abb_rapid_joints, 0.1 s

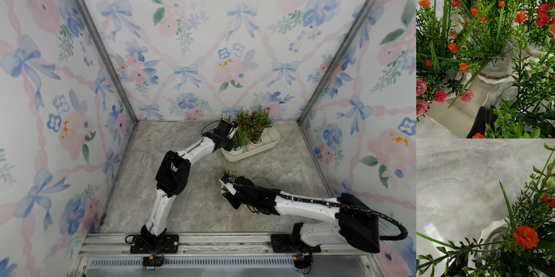R joints 59 78 38 -7 7 6, 200 -16 82, 45 52 -73, 76 -65 1, 33. L joints -36 127 106 -25 2 3, 479 -48 109, 53 -44 -73, -64 -77 1, 9. Camera -111 79 884, 62 -1 -78, 0 -100 0
T_ROB_R: MoveAbsJ [59.2,77.7,37.6,-7.0,7.0,6.2], vmax, fine, tool0;
T_ROB_R: g_MoveTo 33.3;
T_ROB_L: MoveAbsJ [-35.9,127.1,106.0,-25.3,2.2,2.8], vmax, fine, tool0;
T_ROB_L: g_MoveTo 8.5;

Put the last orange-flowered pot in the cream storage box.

T_ROB_R: MoveAbsJ [59.0,77.8,37.3,-5.1,6.6,5.6], vmax, fine, tool0;
T_ROB_R: g_MoveTo 33.5;
T_ROB_L: MoveAbsJ [-35.9,129.0,102.9,-21.3,1.8,3.2], vmax, fine, tool0;
T_ROB_L: g_MoveTo 0.0;
